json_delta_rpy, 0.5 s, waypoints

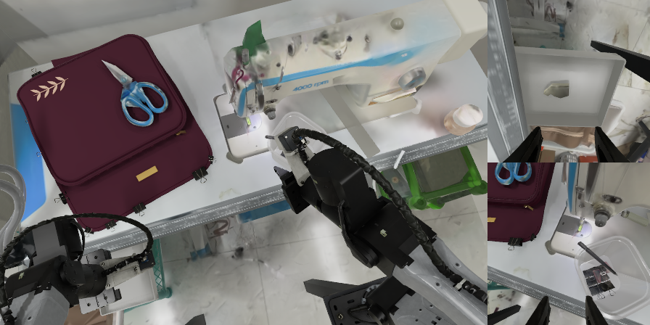R 302 -134 147, 71 25 -66, 33 -95 0, 35. L 205 272 25, 0 1 -100, -100 -8 0, 54. Camera 143 -10 751, 30 -7 -95, -29 -96 -1

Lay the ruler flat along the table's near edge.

{"right": {"position": {"x": -28.7, "y": -192.3, "z": -39.8}, "rotation": {"roll": 0.8, "pitch": -1.5, "yaw": -7.0}}, "left": {"rotation": {"roll": 0.0, "pitch": 0.1, "yaw": 0.0}}}
